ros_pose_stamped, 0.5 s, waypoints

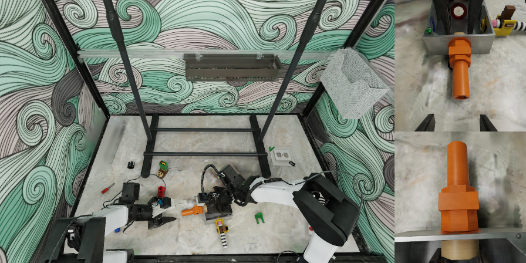R 210 17 24, -10 61 -78, 99 15 -1, 29. L 187 163 44, 15 -84 -53, -99 -17 -1, 43. Camera -52 74 844, 63 -1 -78, -1 -100 1
right_pose: {position: {x: 0.2097, y: 0.0165, z: 0.0240}, orientation: {x: -0.616, y: -0.716, z: -0.210, w: 0.254}}
right_gripper: {position: 0.0292}
left_pose: {position: {x: 0.1866, y: 0.1630, z: 0.0440}, orientation: {x: 0.667, y: -0.564, z: 0.374, w: 0.311}}
left_gripper: {position: 0.0428}

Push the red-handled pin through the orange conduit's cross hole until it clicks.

right_pose: {position: {x: 0.2088, y: 0.0161, z: 0.0241}, orientation: {x: -0.619, y: -0.714, z: -0.207, w: 0.252}}
right_gripper: {position: 0.0000}
left_pose: {position: {x: 0.1845, y: 0.1613, z: 0.0482}, orientation: {x: 0.665, y: -0.552, z: 0.380, w: 0.329}}
left_gripper: {position: 0.0434}
